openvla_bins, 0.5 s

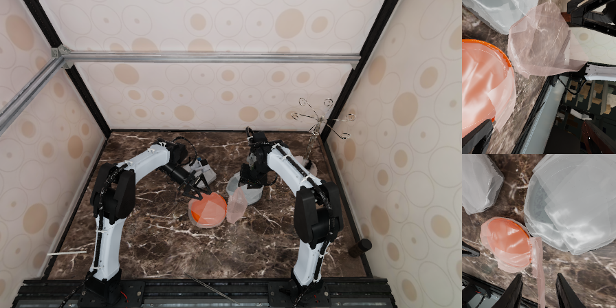R 51 121 888, -39 55 74, 92 30 26, 32. L -102 152 860, 76 64 11, 43 -36 -83, 96. Camera 893, 2 -63 -78

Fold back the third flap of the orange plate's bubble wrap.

124 133 135 128 128 128 82 128 128 128 127 129 127 250
